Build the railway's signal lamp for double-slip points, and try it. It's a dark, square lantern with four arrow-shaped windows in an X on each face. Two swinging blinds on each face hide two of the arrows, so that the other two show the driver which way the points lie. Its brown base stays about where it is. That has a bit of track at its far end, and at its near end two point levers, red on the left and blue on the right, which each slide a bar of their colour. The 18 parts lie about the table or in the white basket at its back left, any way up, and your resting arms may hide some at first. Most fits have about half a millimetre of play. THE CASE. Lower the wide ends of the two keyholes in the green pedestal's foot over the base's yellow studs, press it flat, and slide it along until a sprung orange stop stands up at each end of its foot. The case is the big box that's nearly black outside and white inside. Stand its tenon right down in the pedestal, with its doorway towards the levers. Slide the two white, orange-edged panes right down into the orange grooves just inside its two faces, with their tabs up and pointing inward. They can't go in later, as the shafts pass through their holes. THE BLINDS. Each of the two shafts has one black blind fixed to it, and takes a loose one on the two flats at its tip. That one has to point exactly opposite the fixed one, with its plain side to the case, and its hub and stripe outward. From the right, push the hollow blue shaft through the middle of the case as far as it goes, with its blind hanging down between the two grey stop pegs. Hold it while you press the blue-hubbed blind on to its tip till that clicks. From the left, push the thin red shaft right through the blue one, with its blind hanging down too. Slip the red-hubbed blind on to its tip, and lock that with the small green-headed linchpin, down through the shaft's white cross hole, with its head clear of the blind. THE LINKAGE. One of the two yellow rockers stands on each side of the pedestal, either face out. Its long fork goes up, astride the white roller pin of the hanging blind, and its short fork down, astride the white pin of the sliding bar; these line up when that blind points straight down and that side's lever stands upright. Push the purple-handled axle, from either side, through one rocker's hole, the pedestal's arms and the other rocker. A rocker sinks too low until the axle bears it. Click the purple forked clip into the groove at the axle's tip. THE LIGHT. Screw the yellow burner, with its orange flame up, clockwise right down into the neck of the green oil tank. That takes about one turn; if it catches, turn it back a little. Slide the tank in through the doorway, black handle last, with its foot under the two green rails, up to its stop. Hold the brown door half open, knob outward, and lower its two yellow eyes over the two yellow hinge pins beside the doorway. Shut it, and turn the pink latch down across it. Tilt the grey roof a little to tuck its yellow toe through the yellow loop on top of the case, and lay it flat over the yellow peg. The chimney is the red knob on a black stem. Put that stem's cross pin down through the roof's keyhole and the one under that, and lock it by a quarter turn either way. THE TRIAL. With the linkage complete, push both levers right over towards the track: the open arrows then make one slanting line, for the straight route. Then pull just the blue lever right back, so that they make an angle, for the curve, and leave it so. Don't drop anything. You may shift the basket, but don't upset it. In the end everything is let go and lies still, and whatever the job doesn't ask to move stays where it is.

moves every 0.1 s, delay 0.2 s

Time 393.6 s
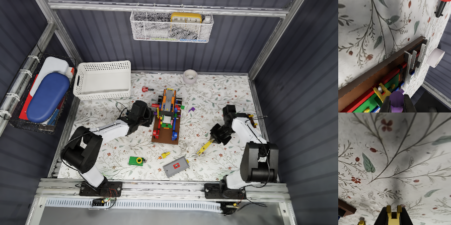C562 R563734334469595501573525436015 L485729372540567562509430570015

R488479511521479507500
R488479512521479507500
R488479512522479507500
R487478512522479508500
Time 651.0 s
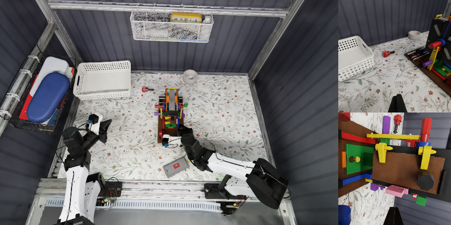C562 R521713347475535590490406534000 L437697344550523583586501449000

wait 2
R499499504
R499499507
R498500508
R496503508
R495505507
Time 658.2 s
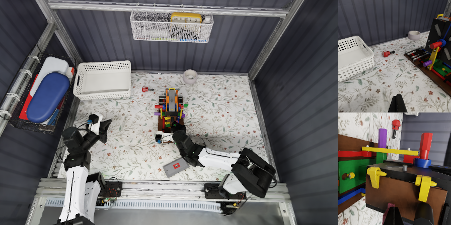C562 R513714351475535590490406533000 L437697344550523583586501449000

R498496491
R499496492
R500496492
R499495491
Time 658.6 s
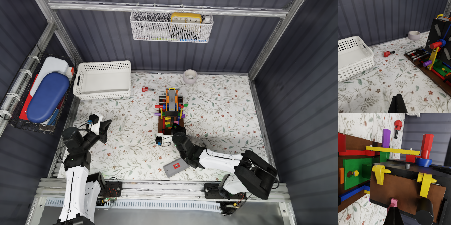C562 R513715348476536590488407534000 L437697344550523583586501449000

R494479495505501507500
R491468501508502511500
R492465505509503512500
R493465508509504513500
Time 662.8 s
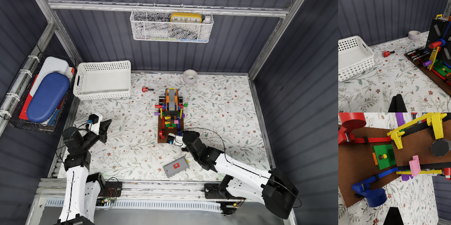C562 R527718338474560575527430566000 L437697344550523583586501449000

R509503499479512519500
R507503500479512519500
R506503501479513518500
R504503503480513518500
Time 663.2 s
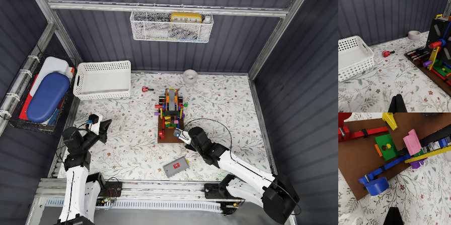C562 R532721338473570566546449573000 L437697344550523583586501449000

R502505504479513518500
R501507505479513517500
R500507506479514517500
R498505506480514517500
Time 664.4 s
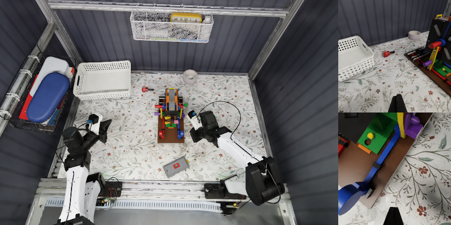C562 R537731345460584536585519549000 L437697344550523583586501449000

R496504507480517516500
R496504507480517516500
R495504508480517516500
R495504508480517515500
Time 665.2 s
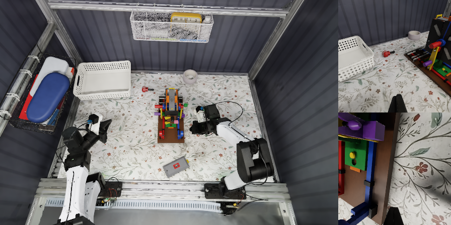C562 R537736350448582522585552509000 L437697344550523583586501449000

R494506507480517515500
R492507506485512512500
R491507506491507508500
R491505506496504506500
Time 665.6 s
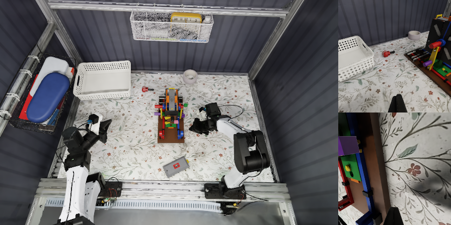C562 R536741351441579516577561484000 L437697344550523583586501449000

R492504506499502504500
R493504506499501503500
R493508503
R493510500497500502500
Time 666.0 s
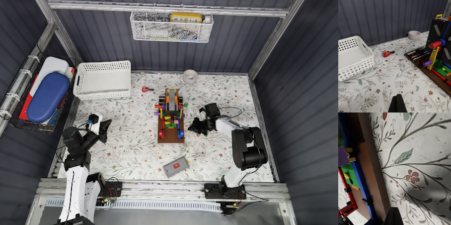C562 R535742353439577517575563481000 L437697344550523583586501449000

R493507500
R495504500
R496503499
R497503498
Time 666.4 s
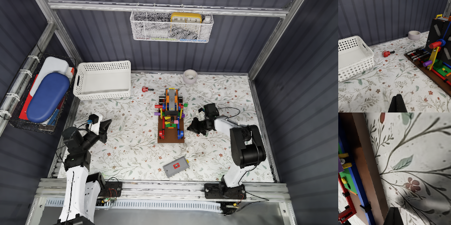C562 R534744354439577517575564481000 L437697344550523583586501449000

R497503497
R497503497
R497502497
R498501498
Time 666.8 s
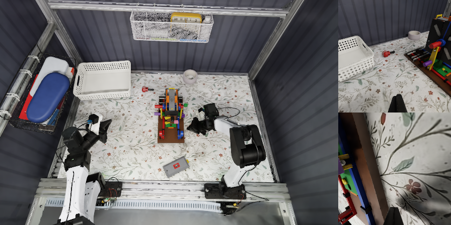C562 R533744354438577516574564480000 L437697344550523583586501449000

hold
hold
hold
hold
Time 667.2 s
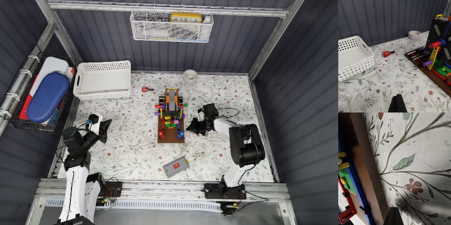C562 R533744354438577516574564480000 L437697344550523583586501449000

R497500501
R494500501
R491500501501500499500
R491498503
R492497504503500500500
R494496505503500501500
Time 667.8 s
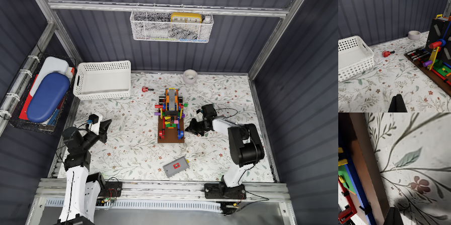C562 R530745352437577513574564480000 L437697344550523583586501449000

R494495505503500502500
R491494504503499502500
R489493503503498503500
R487492502504497504500
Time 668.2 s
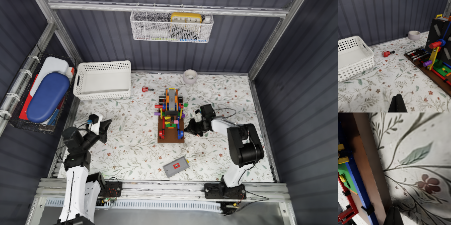C562 R530745352437577513574564478000 L437697344550523583586501449000

R485492502504497504500
R483492501504497504500
R482492500504497504500
R480492500504496504500
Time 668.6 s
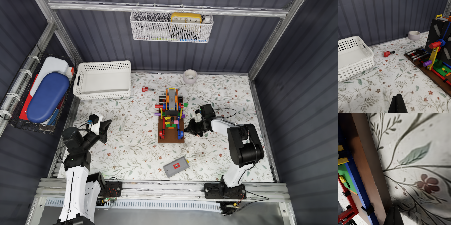C562 R530745352438577513574564477000 L437697344550523583586501449000

R478491499505496505500
R477490498505495506500
R475490497505495506500
R473490497505494506500
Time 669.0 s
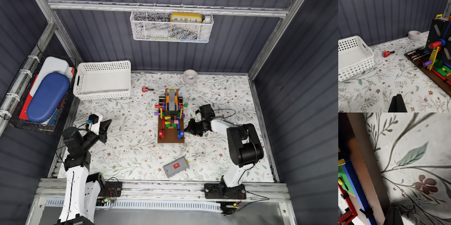C562 R530745352439578514574563476000 L437697344550523583586501449000

R473490497505494506500
R474490497505494507500
R474490497505493507500
R473490497505493508500
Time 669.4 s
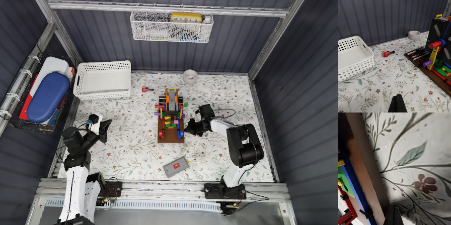C562 R530745352440579514575561475000 L437697344550523583586501449000

R473490497505493508500
R474490497505493508500
R474490496505493508500
R474490497505493508500
R474487497505493509500
R475484497505493509500
R474481497505493510500
R474479497505493511500
R472479496505493511500
R470479495505493511500
R468479494505493511500
R467478494505492511500
R465478493506492511500
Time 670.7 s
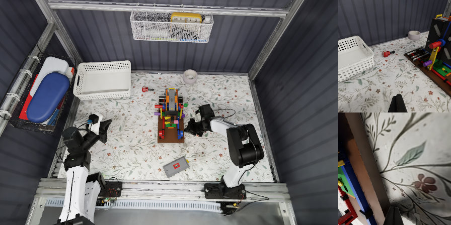C562 R530745352441579515575561474000 L437697344550523583586501449000

R463478492506491512500
R464478493506491512500
R464478493506490513500
R465478493505490513500
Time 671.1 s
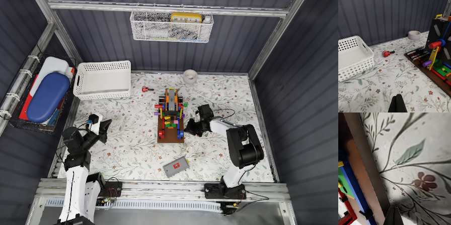C562 R529745352443580516576559473000 L437697344550523583586501449000

R466478493505490513500
R466478493505490513500
R466478493506490513500
R466478493506490513500
R466478493505490513500
R464478492505490513500
R462478492505490513500
R460478491506490513500
R458477490506490514500
R457477490506490514500
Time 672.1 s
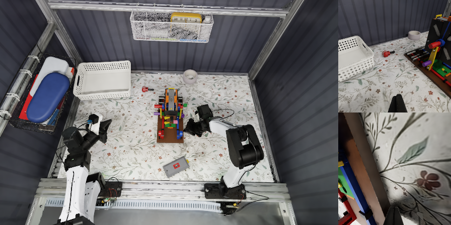C562 R528745352443581516576559473000 L437697344550523583586501449000

R457477490505490514500
R457476490505490515500
R458476490505489515500
R458476490505489515500
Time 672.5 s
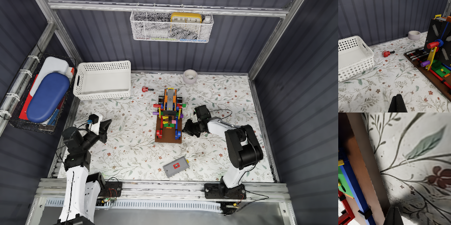C562 R526745351444581516576558473000 L437697344550523583586501449000

R458476490505490515500
R460476491505490515500
R462477492506490514500
R464477492506490514500
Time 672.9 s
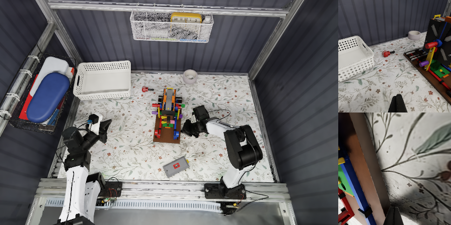C562 R524745350443581516576559473000 L437697344550523583586501449000

R465477493506490514500
R465477493506489514500
R465477493506489514500
R465477493506489514500
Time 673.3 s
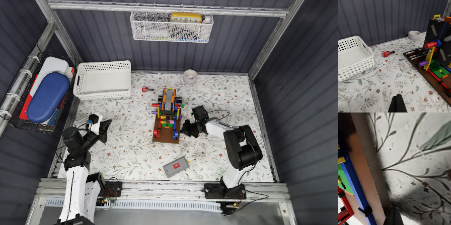C562 R524745350443581515576559472000 L437697344550523583586501449000

R465477493506490514500
R475482495504492511500
R485488497503495507500
R494494499502497503500
R501498500500499501500
R502499500500500500500
R508493500
R514488501
R519483501
R523477503
R516478504504499500500
R508481504505498500500
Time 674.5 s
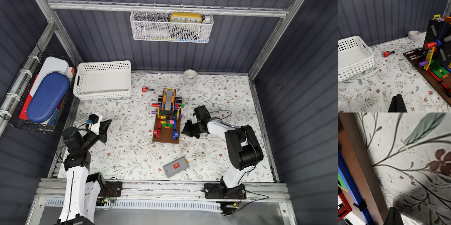C562 R528744349443581513576558470000 L437697344550523583586501449000

R503487503504497500500
R502489503504498500500
R502489505504499501500
R501489506505499501500
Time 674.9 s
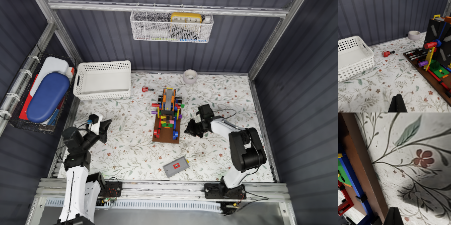C562 R530742348443581512576557470000 L437697344550523583586501449000

R501490505505499501500
R500492504504499500500
R501496503
R501499502
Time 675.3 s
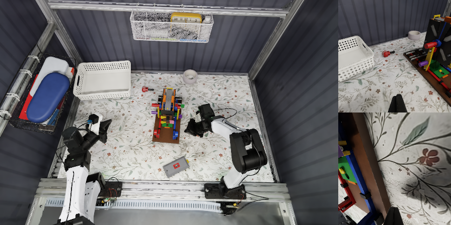C562 R530740349443581514576559474000 L437697344550523583586501449000

hold
R501502500
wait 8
R507495499 L512507492496503500528
R513488499 L524513485493506499528
R517482498 L533520479489509499520
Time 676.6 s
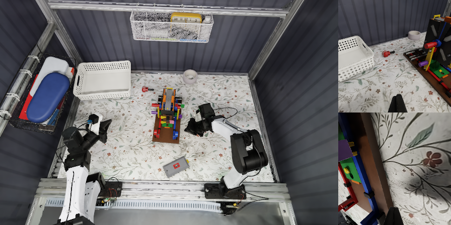C562 R531739350443581515576559473000 L439697343551524582585500447018

R511482498 L523519483490506499500
R508482496507497499500 L521524483487504499528
R508485494511495498500 L523529481485504500528
R511485493514495497500 L530530476485506500516
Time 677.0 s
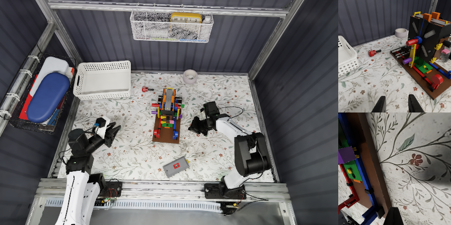C562 R535735350444581517576559473000 L447699338558527577580498440040

R513487492516495495500 L531530475485506502527
R514489495517496495500 L529531476485504503526
R513489496518495494500 L528531477486503504514
R514488498518496494500 L526531478487502505500
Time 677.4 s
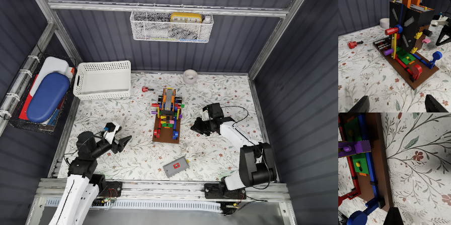C562 R538729348446580527579559485000 L459704329567536565571493430081

R513487499518495494500 L525529480489501506500
R514487499519496494500 L524527482490500507500
R514488499519495494500 L524527483491500508500
R513488498519495494500 L524527485493500508500
